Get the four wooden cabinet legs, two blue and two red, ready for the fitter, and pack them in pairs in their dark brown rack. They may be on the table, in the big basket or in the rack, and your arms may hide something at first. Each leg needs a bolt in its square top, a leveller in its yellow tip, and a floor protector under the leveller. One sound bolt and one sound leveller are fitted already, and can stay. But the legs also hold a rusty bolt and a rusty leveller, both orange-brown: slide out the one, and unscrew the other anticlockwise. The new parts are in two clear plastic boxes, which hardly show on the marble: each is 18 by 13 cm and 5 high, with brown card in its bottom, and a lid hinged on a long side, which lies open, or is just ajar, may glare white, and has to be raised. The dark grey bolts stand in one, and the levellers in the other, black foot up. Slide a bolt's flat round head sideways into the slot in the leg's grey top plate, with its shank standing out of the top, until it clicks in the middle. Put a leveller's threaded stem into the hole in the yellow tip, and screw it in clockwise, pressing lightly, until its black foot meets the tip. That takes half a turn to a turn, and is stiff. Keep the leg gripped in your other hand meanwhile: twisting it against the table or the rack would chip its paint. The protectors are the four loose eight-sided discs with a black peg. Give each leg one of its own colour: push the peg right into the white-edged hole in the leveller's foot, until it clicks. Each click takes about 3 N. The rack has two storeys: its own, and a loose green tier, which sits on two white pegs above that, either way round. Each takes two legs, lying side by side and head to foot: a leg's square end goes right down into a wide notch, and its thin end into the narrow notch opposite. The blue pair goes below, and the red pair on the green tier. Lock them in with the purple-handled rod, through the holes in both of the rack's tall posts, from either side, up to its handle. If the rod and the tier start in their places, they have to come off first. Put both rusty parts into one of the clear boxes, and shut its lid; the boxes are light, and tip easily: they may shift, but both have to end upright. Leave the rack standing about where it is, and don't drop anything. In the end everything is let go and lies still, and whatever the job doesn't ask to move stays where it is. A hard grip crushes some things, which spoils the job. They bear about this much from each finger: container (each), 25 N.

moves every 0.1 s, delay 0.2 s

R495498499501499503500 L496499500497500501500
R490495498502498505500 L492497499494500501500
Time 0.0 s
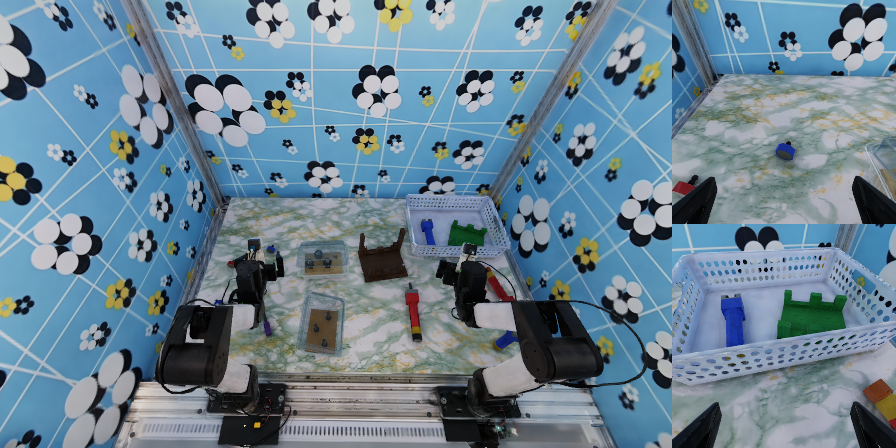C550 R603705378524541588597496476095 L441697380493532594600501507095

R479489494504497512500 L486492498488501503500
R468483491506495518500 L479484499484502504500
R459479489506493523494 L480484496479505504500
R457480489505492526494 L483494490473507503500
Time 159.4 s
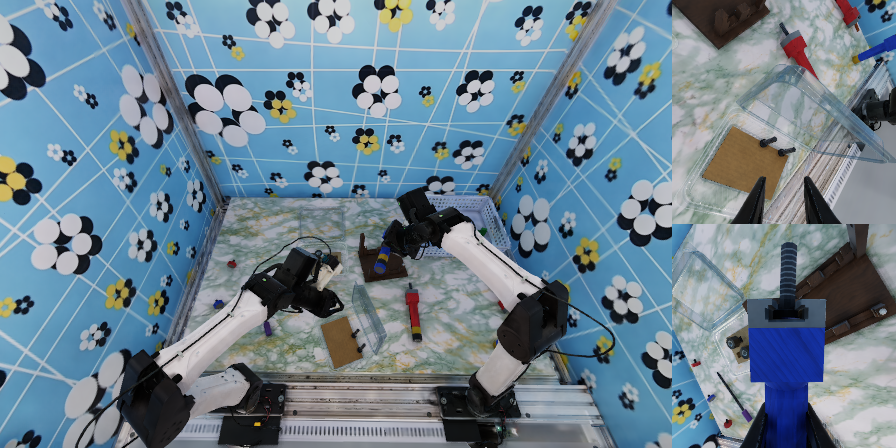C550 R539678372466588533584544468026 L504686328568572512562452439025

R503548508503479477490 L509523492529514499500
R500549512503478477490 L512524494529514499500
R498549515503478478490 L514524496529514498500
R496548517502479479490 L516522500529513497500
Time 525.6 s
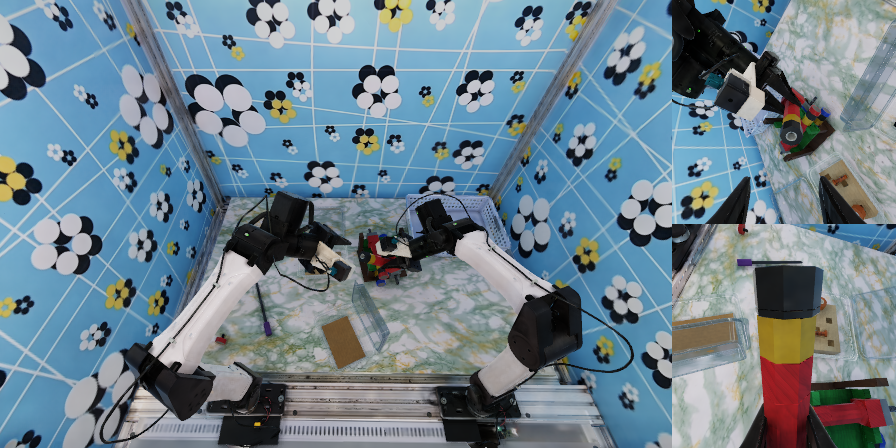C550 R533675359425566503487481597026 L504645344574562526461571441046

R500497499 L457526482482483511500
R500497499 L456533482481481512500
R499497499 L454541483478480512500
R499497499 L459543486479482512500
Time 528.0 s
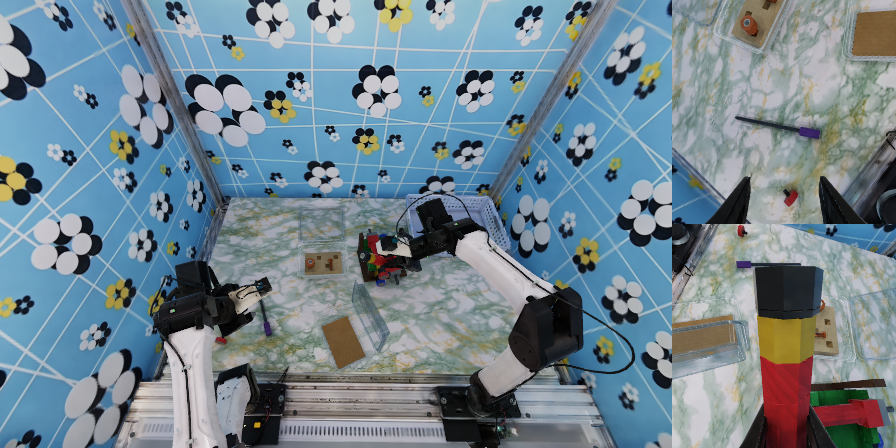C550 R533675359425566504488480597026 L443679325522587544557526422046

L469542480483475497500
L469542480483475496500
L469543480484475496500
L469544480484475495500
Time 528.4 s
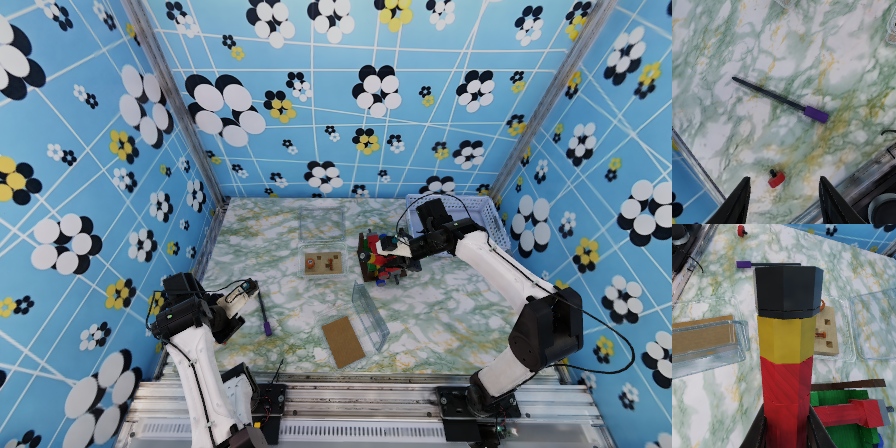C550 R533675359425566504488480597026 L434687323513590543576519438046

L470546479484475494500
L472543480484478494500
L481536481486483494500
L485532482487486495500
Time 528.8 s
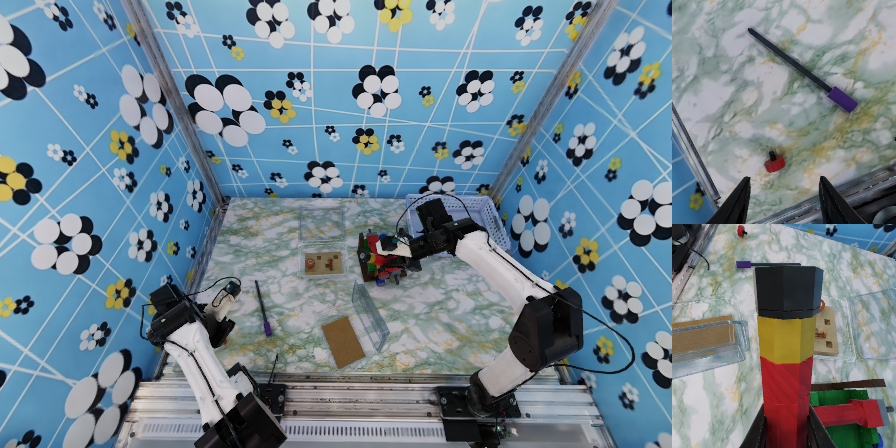C550 R533675359425566504488480597026 L423697321506592539590512458046

L489530482488488495500
L491529481488489495500
L495527481488491494500
L497525481488492494500
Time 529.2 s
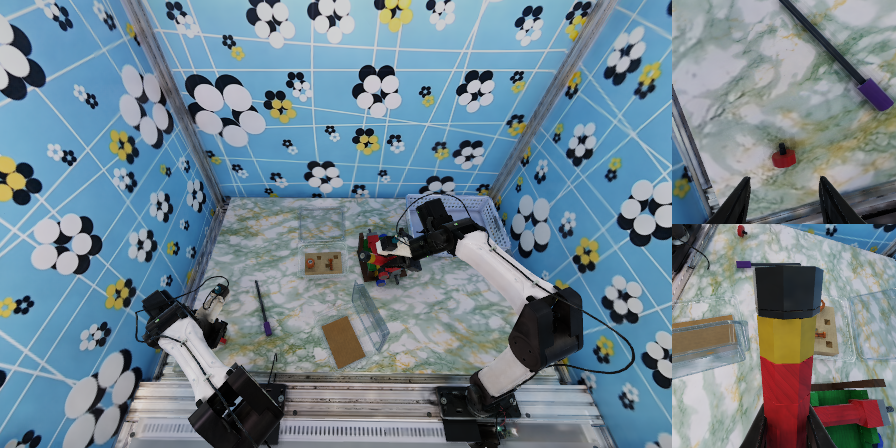C550 R533675359425566504488480597026 L417703321503593536594509468046

L499524481489493494500
L501524480488494493500
L502524480488494493500
L504522480488495493500
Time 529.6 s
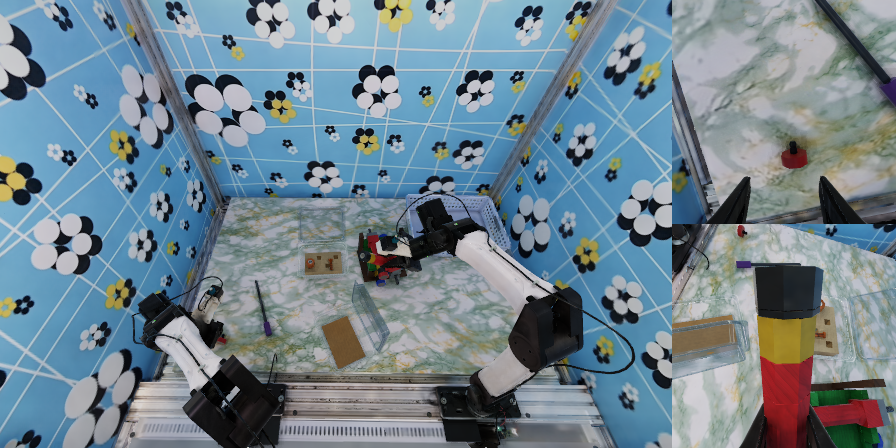C550 R533675359425566504488480597026 L414705320502593535596508474046

L505522480489495493500
L505521479489495493500
L507521479489496493500
L509519480489497493500
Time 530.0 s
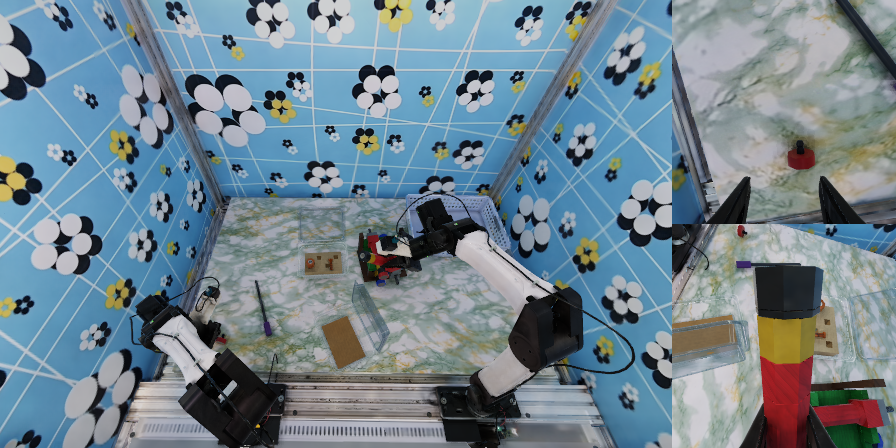C550 R533675359425566504488480597026 L412707320501594535597507477046

L511518481489497493500
L511517481489498493500
L512517480489498493500
L512517480489498492500
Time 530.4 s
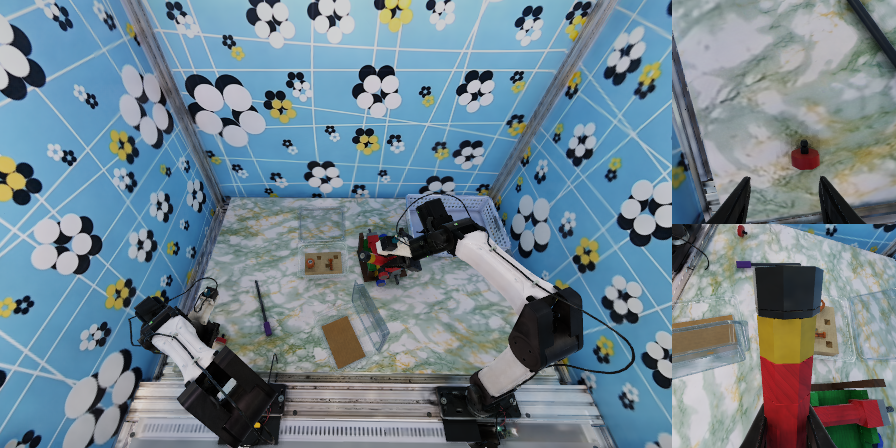C550 R533675359425566504488480597026 L411708320501594534597507478046

L511515482490498493500
L508509487493499495500
L506504493496500498500
L503501497
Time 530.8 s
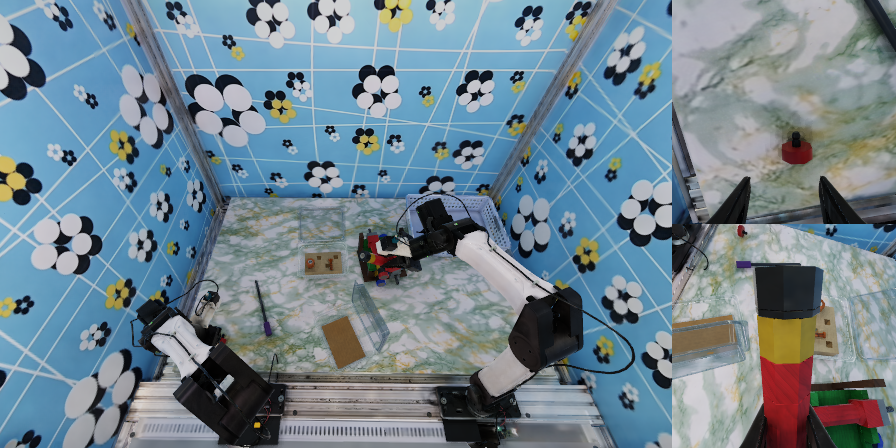C550 R533675359425566504488480597026 L413711316505596527598501479046

hold
hold
hold
hold
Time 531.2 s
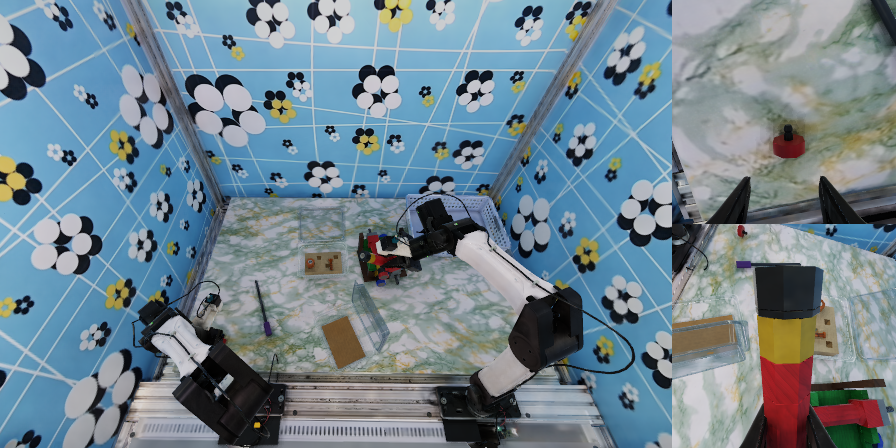C550 R533675359425566504488480597026 L414712315506597525598500480046

L501502502
L501505502501499500500
L502513503501498500500
L500516505501497501500
L499513506501497501500
L496511507501497502500
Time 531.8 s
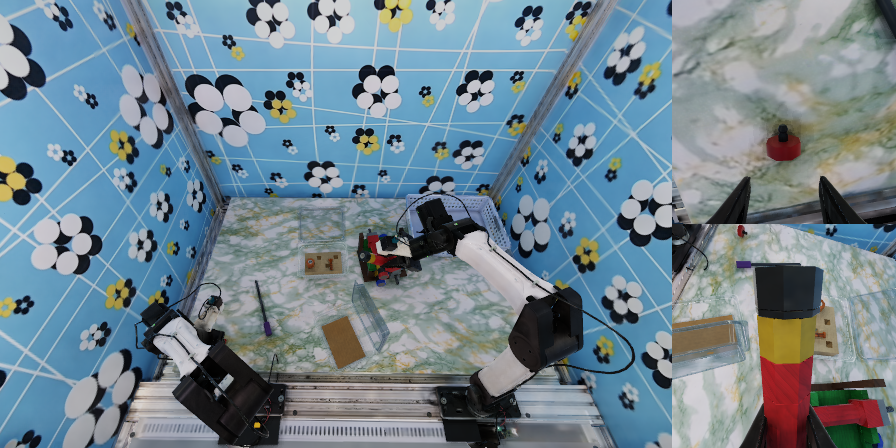C550 R533675359425566504488480597026 L415715315507597524598498481046

L495510507502498502500
L496511506
L496509505
L496507506
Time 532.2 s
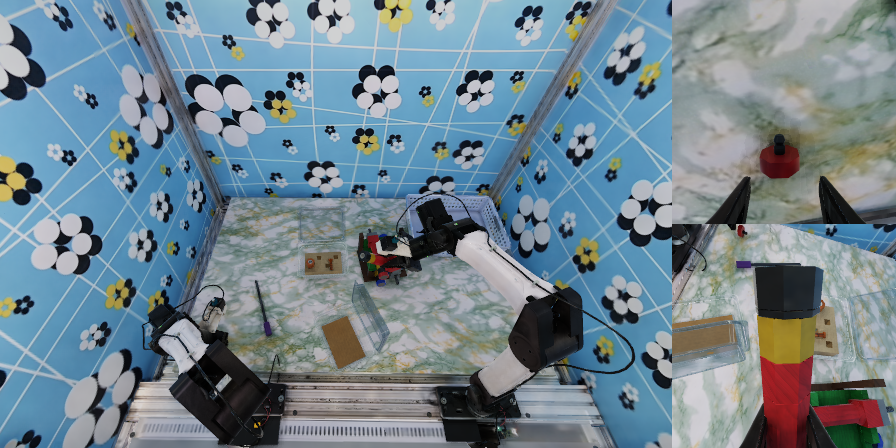C550 R533675359425566504488480597026 L416719315506597525599498483046

L496507506501499502500
L497508506
L497507505
L496506504
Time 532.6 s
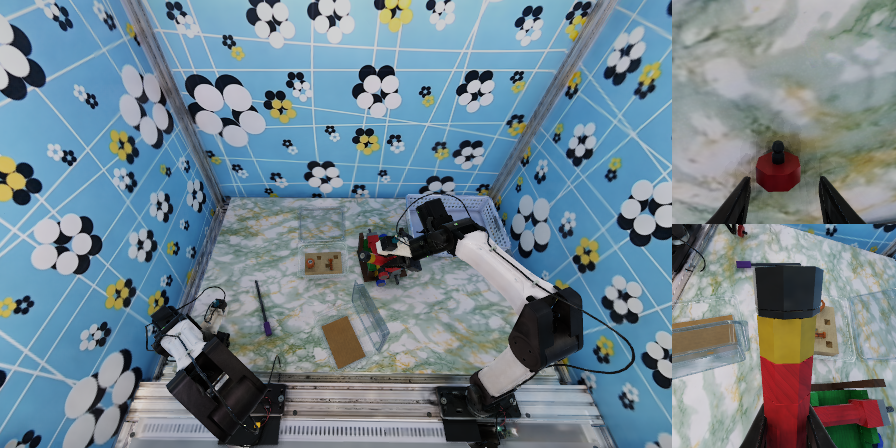C550 R533675359425566504488480597026 L416722316506597525599498484046

L496503504
L496502504
L497501503
L498501503
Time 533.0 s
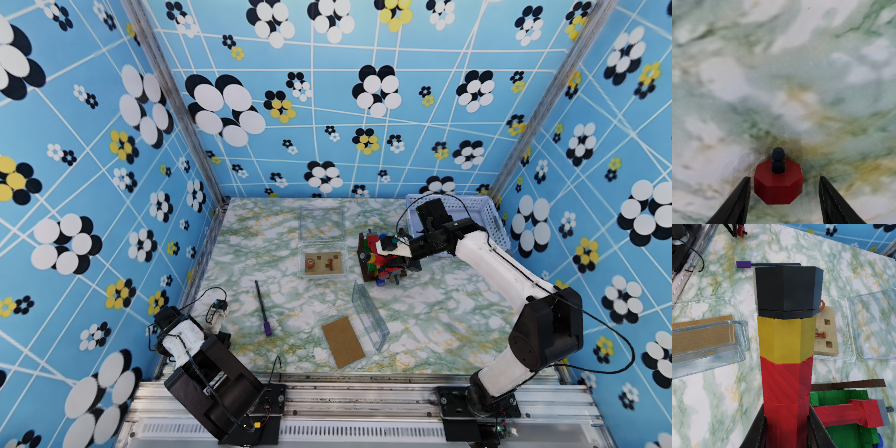C550 R533675359425566504488480597026 L416723316506597525599498484046

L498501503
L498501502
L498501502500500500460
L499500501500500500460
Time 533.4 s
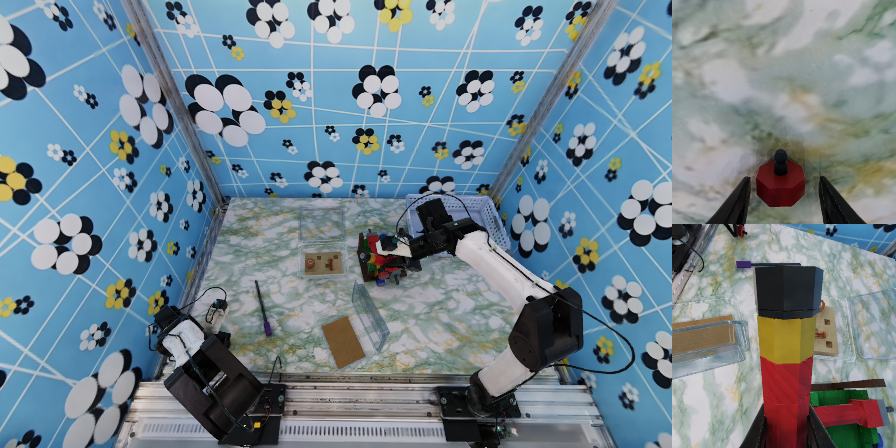C550 R533675359425566504488480597026 L415723316505597525599499484046

L499500501500500500472
L499500501500500500472
L499500501500500500472
hold
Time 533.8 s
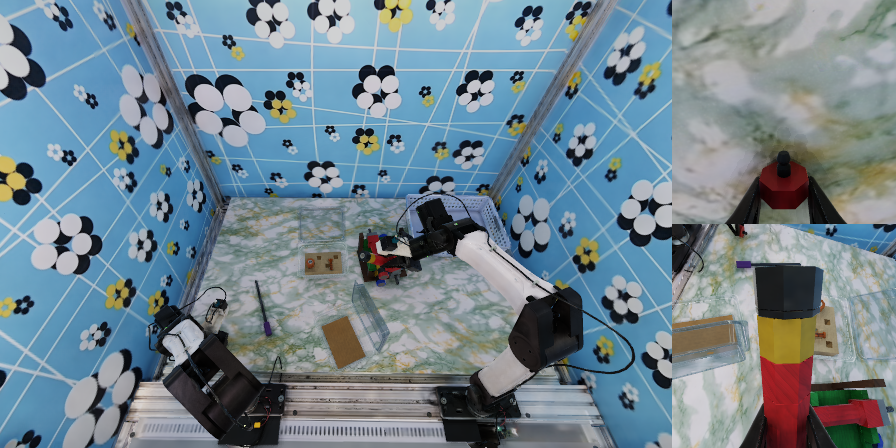C550 R533675359425566504488480597026 L415723316505597525599499484029

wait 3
L499496501
L499492501
L500483501500502501490
L500473502501503502490
L503467505501507504490
L507467505500510505490
L513471504498515506490
L515473503497518507490
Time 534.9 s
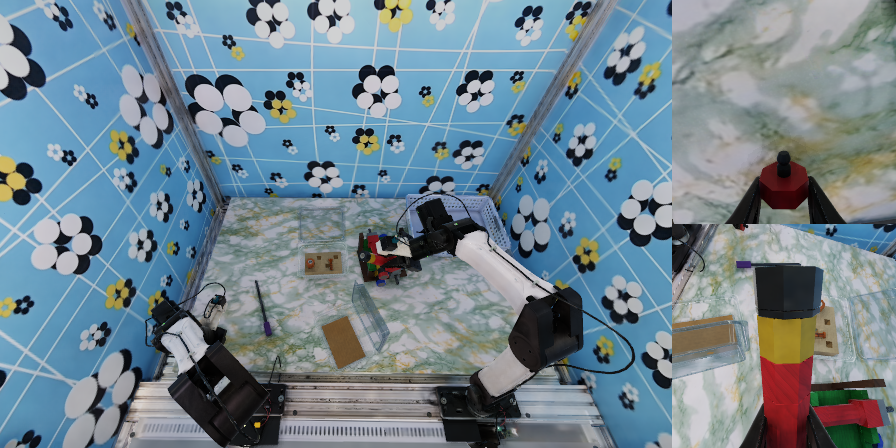C550 R533675359425566504488480597026 L416716318503596526598503479029

L516473503497521509490
L516472504497522510490
L515472504498522511490
L514472504498522512490
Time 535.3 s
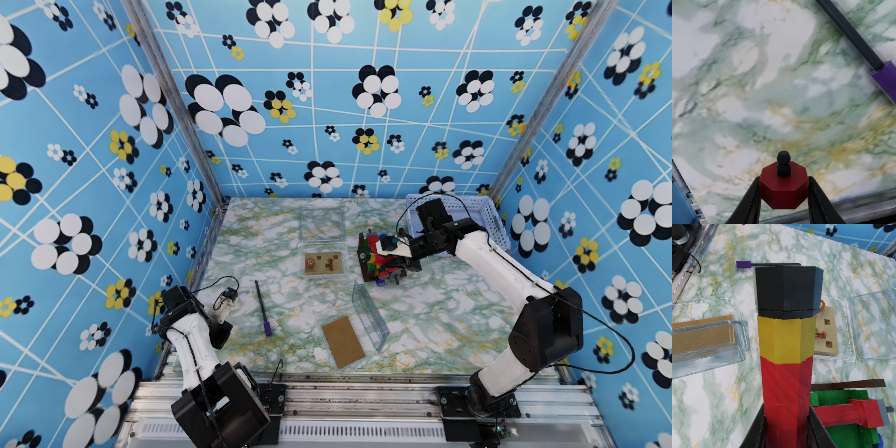C550 R533675359425566504488480597026 L421709321501597523591509459029

L514473504499522512490
L514473504500523512490
L513473505501522512490
L513473505501522513490
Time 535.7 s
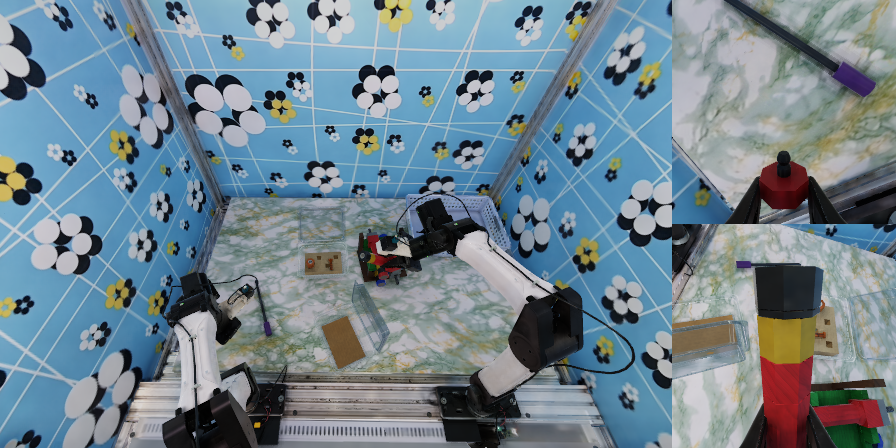C550 R533675359425566504488480597026 L427702323497597522577517438029

L513473506502522513490
L513474506503522513490
L512473506504522513490
L513473507505522513490
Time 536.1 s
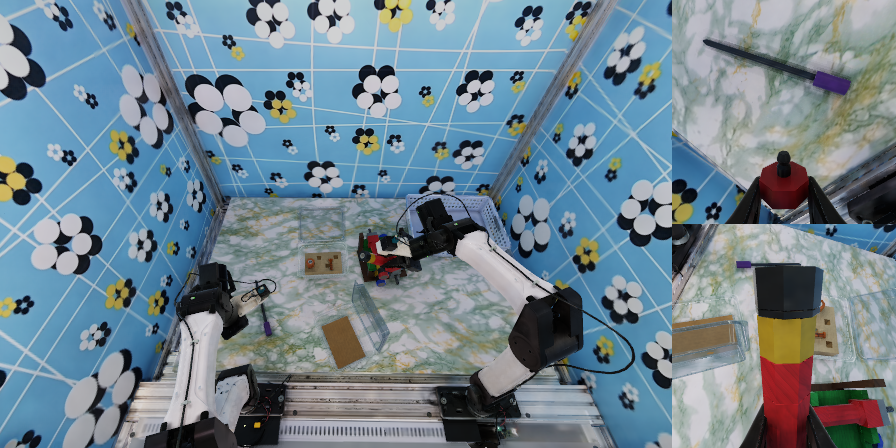C550 R533675359425566504488480597026 L434695325491596526554526420029

L513472508506521513490
L513472509507521513490
L514471510508521513490
L514471510509521513490
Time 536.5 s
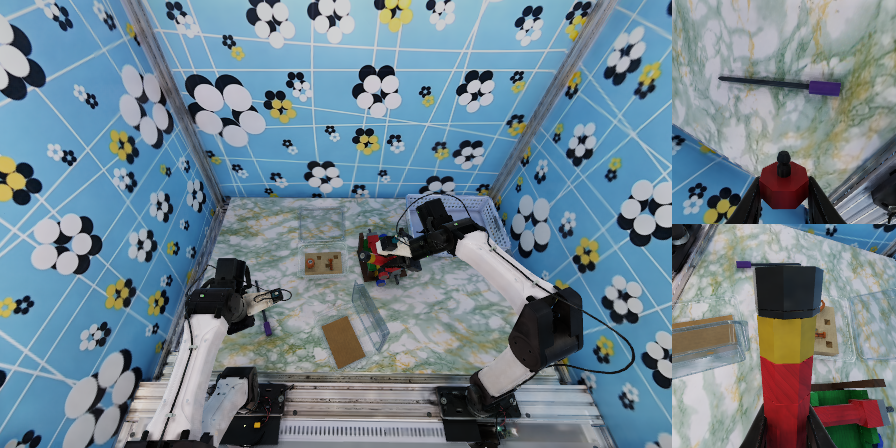C550 R533675359425566504488480597026 L440689328488594532529535411029

L515470511510520513490
L516469511510520513490
L517468512512519513490
L518468513512519512490
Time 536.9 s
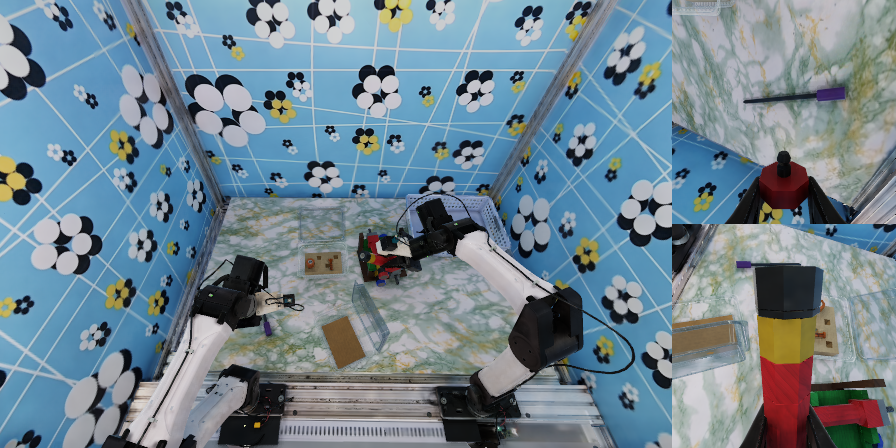C550 R533675359425566504488480597026 L447683330487590541506542409029

L519468514514518512490
L520466516515518512490
L523464519517517512490
L525463521518516511490
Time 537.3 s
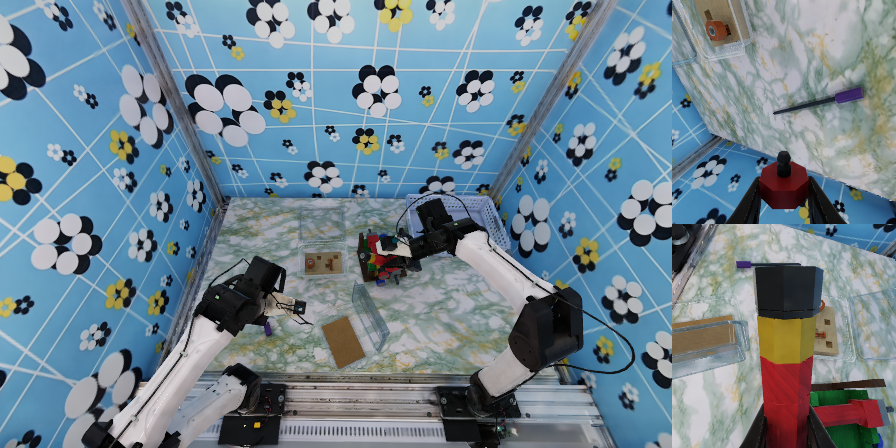C550 R533675359425566504488480597026 L455676333489584553480550416029

L529461522520515510490
L531460523522514509490
L533459523523512508490
L533458523524510507490
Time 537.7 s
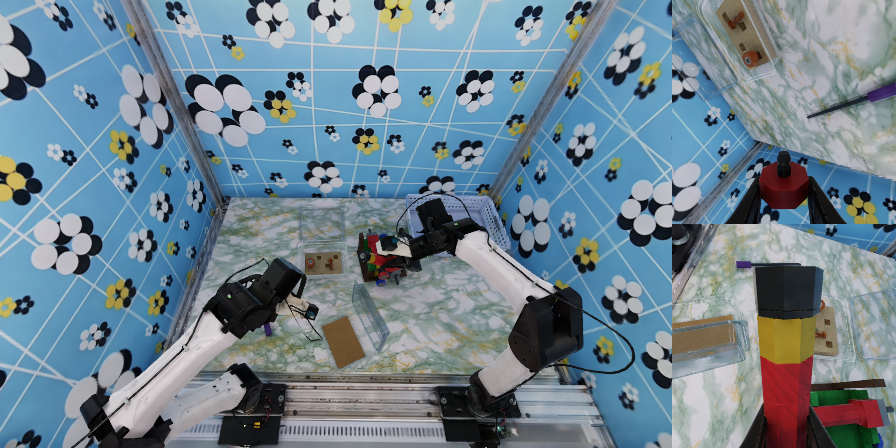C550 R533675359425566504488480597026 L465670337492576565457556429029

L525462520521506505490
L526463520522504504490
L529463520522503504490
L530464518521503503490
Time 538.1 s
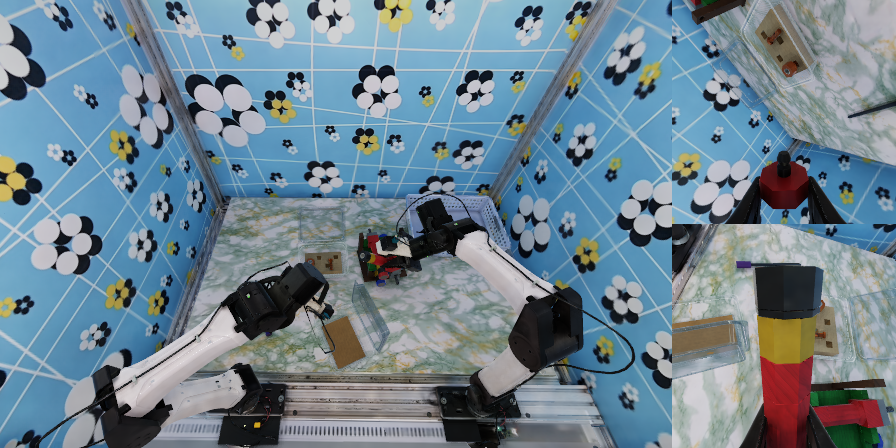C550 R533675359425566504488480597026 L475664341495564577444562445029

L533463519522501501490
L534462519523500501490
L535463518523499500490
L537465517524497499490
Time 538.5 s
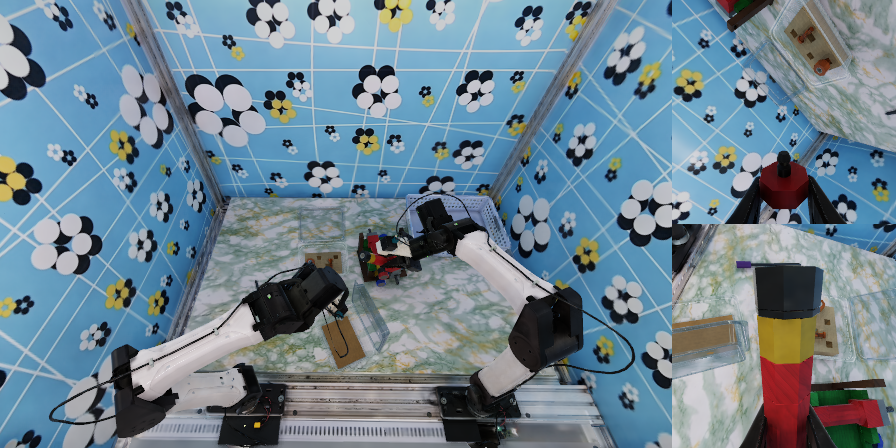C550 R533675359425566504488480597026 L486660345497551586436565459029

L536467515523495498490
L532470513521494498490
L526473511518494497490
L520473510516493495490
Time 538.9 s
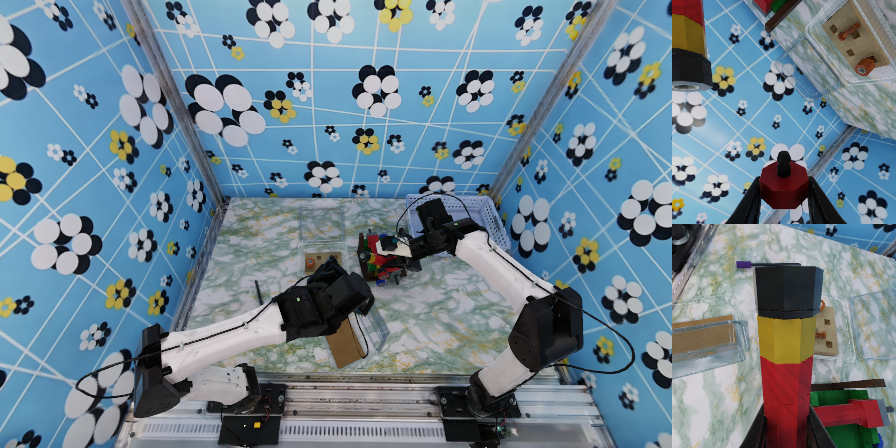C550 R533675359425566504488480597026 L499658348496536593432568471029

L517474508515494494490
L510476506512495495490
L508479504510495495490
L506482504508495496490
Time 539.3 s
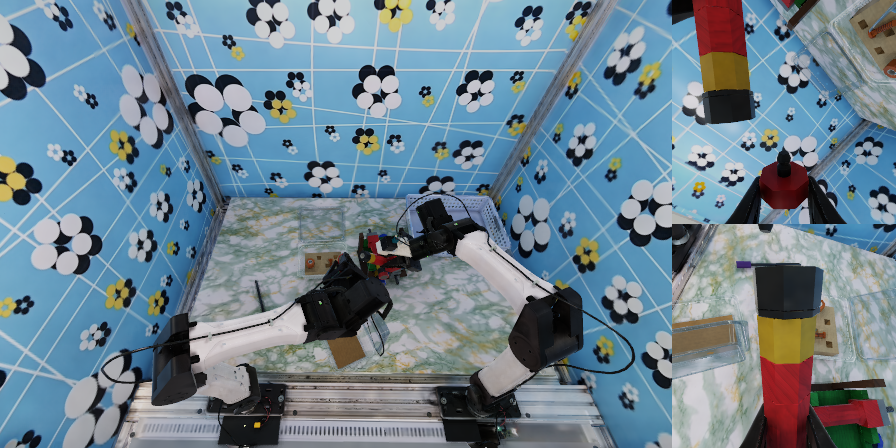C550 R533675359425566504488480597026 L506655350494525597433571477029

L508487503508495497490
L509487503507496497490
L507485503507496496490
L506485503507496496490
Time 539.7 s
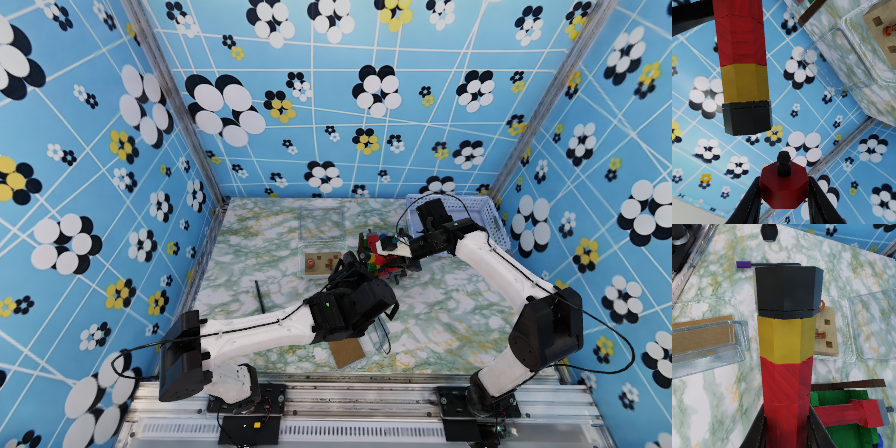C550 R533675359425566504488480597026 L508656351492522597433571479029

L506485502507496496490
L505486502506496496490
L502487502505496496490
L500486502504497496490
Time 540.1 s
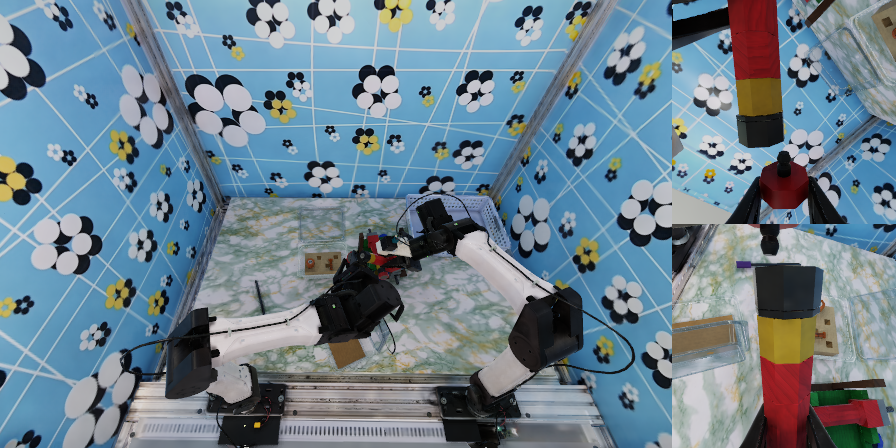C550 R533675359425566504488480597026 L511656351491519598433572480029

L499485502504497496490
L499485502504497496490
L499485502504497496490
L499487501503498497490
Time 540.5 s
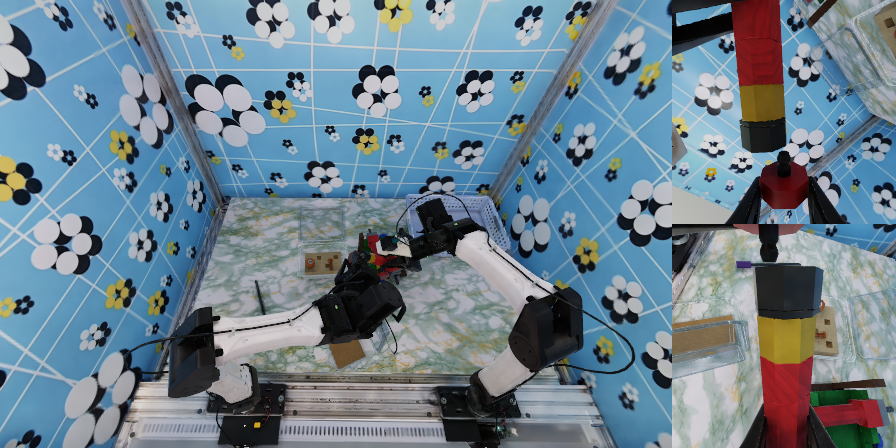C550 R533675359425566504488480597026 L511656351491518598433572480029

L499491501502498498490
L499496500
hold
hold
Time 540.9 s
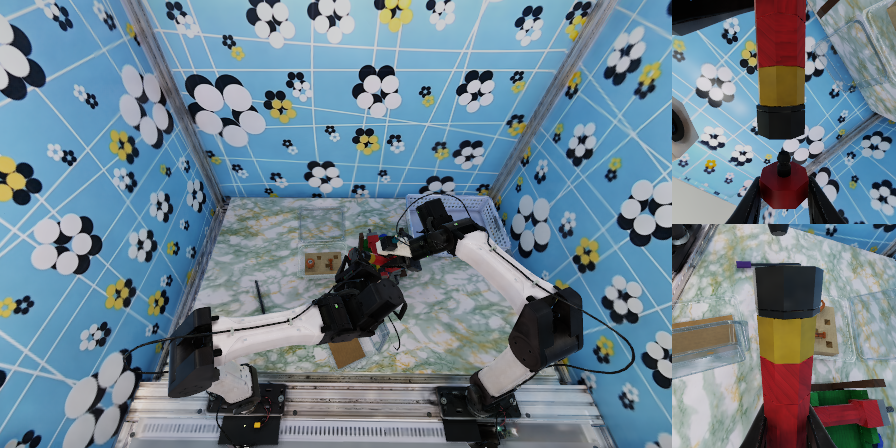C550 R533675359425566504488480597026 L511652351489515598436575481029

hold
hold
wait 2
L501502500
L502502501
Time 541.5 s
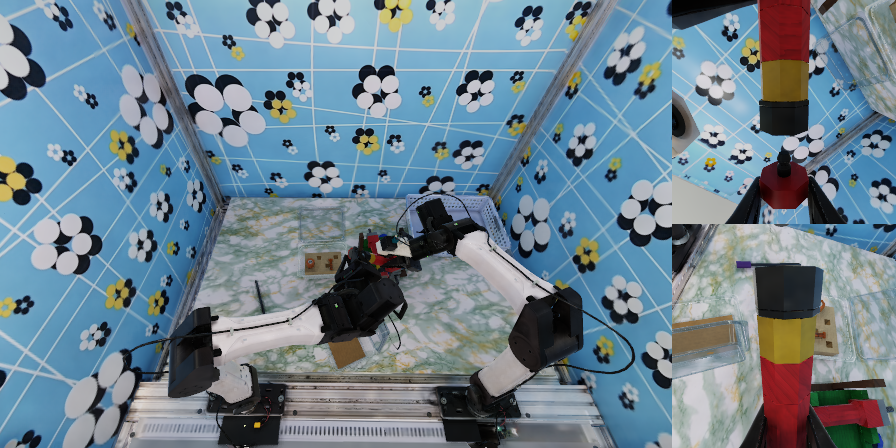C550 R533675359425566504488480597026 L511652351488515598436574481029

L504503502
L505504502500501499490
L506504503
L507504503
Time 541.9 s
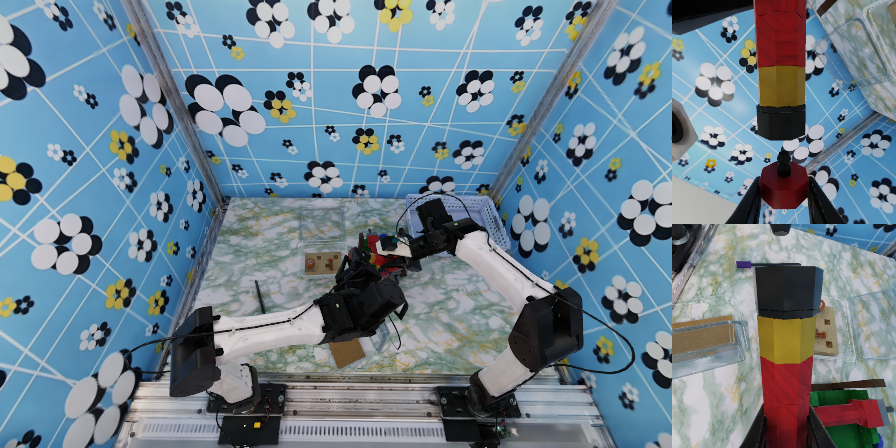C550 R533675359425566504488480597026 L511653352488515598435574481029

L506505503
L505504503
L503502502
L502501502
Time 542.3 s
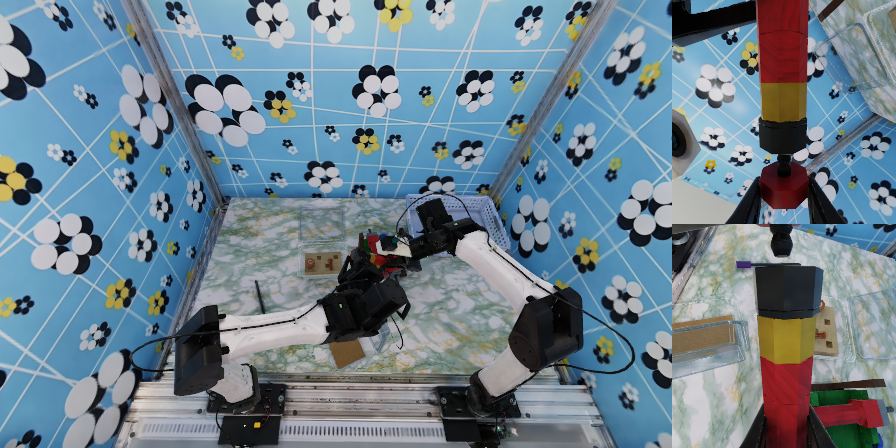C550 R533675359425566504488480597026 L513654352488515598436574481029

L502502501
L502502501
L502502501
L501503501
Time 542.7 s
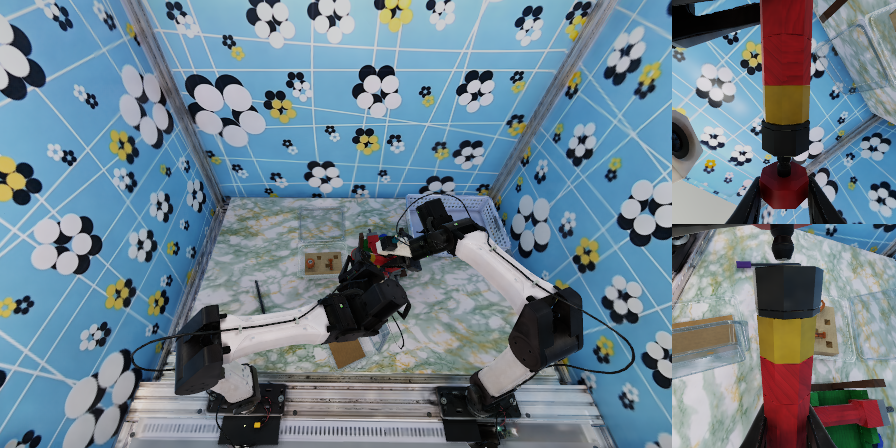C550 R533675359425566504488480597026 L513654352489515598437575481029

L501503501
L501503500
L500503500
L500503500
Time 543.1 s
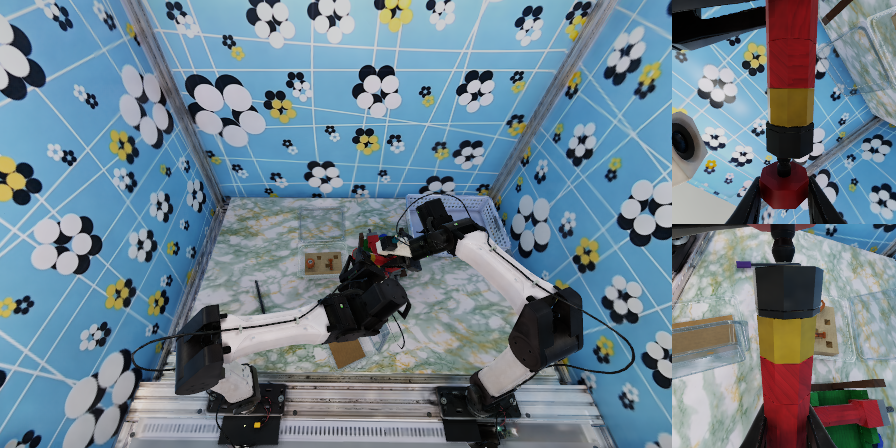C550 R533675359425566504488480597026 L514654352490515598437575482029

L499503500
L499502500
hold
hold
hold
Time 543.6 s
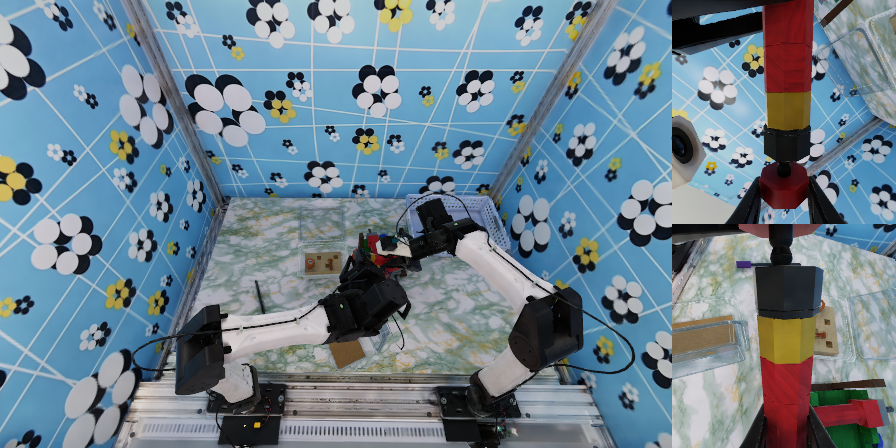C550 R533675359425566504488480597026 L514654352490515598436575482029

hold
L498501501
L498501501
L498500501
L498499501
L498499501
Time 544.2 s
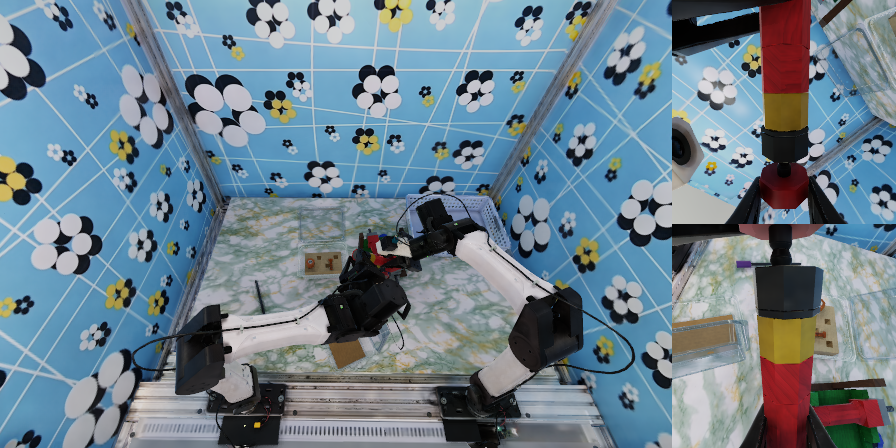C550 R533675359425566504488480597026 L514655352490515598436575482029

L498498501
L499498501
L499498501
L499498501
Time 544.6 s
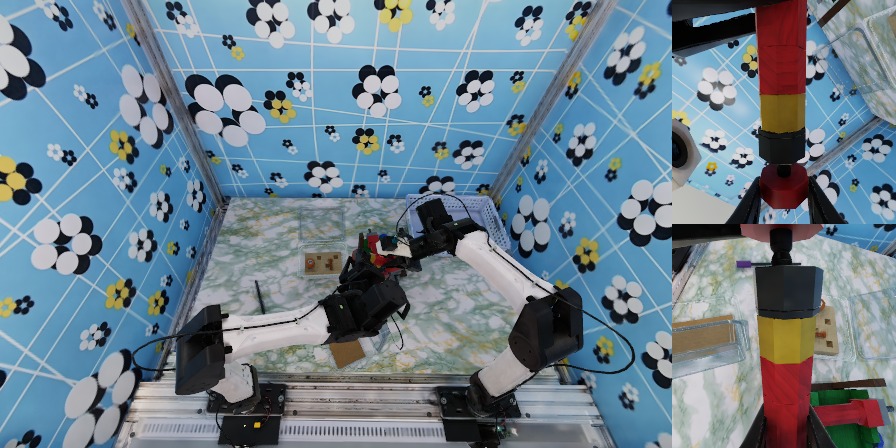C550 R533675359425566504488480597026 L513655353490515598436574482029

L499498500
L499497500
L498497500
L498497500
L499497500
L499497500
L499498500
L499498500
L499498500
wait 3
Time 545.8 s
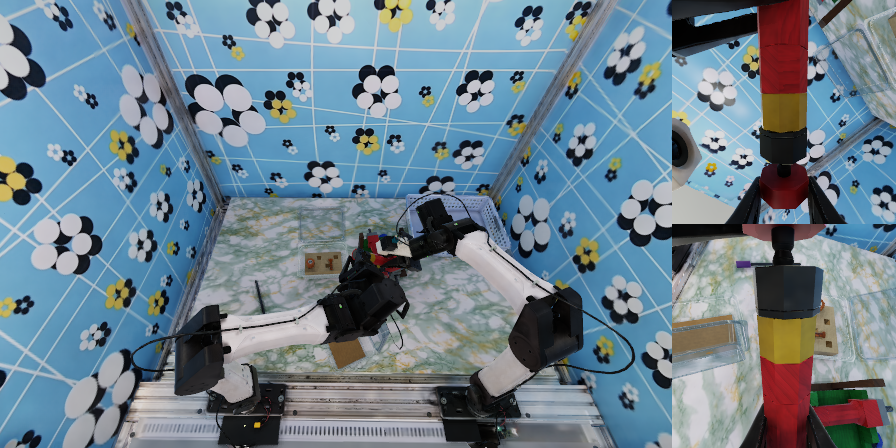C550 R533675359425566504488480597026 L513655353490515598436575482029

hold
L500500501
L501501501
L503502502
L505504502
L507506503
L508507503
L510510504
L511512504
L511512504
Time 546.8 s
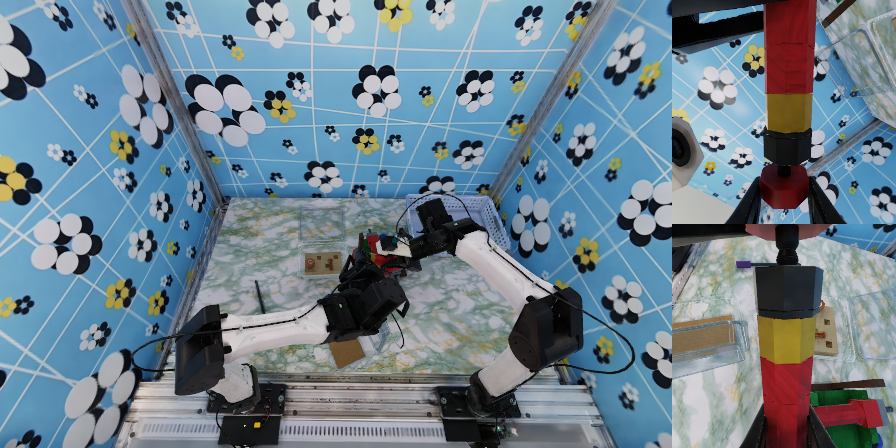C550 R533675359425566504488480597026 L514655353490515598437575482029

L512511503
L512510503
L512511503
L513511503
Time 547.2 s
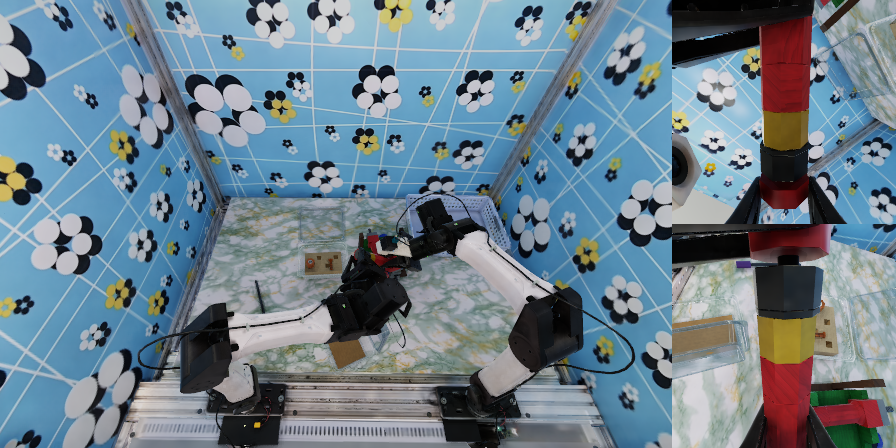C550 R533675359425566504488480597026 L515656354489515598437575482029

L513511503
L513510503
L512510502
L512509502
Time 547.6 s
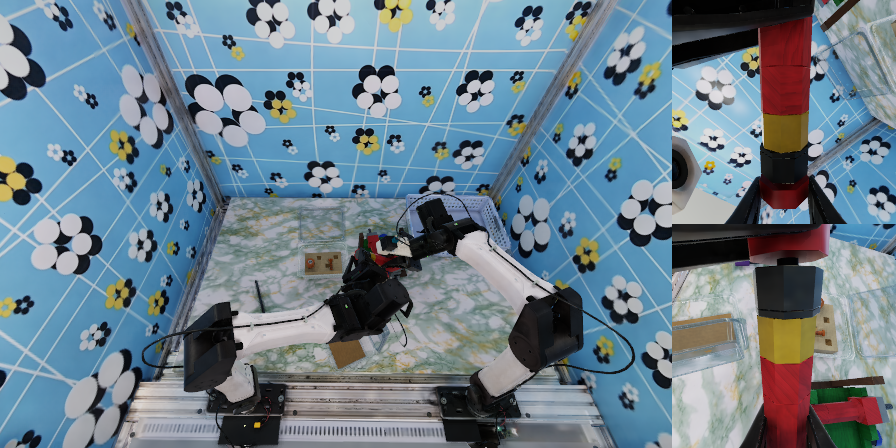C550 R533675359425566504488480597026 L515657354488514598437576482029

L511509502
L511509502
L509507501
R498499498 L508507501
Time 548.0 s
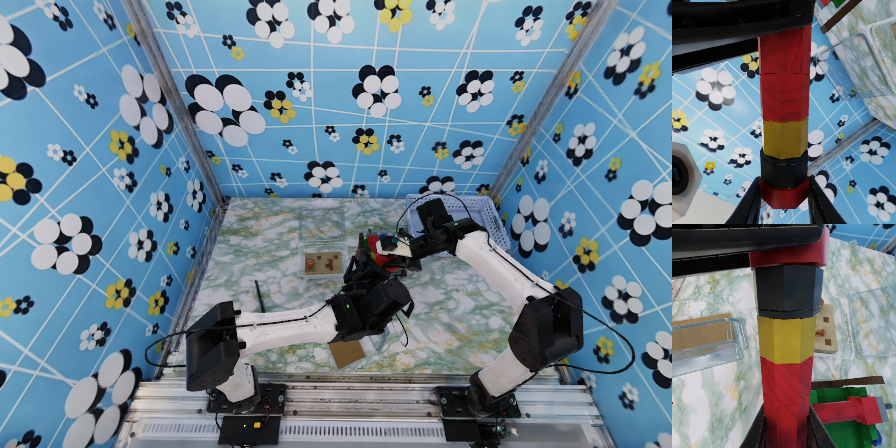C550 R534675359425566505489480597026 L516657354487514598437575482029

R498499498 L508507500
R498499498 L507507500
R498499498 L507507500499502501490
R498499498 L506506500
R498499498 L504504500
R498499497 L503503500
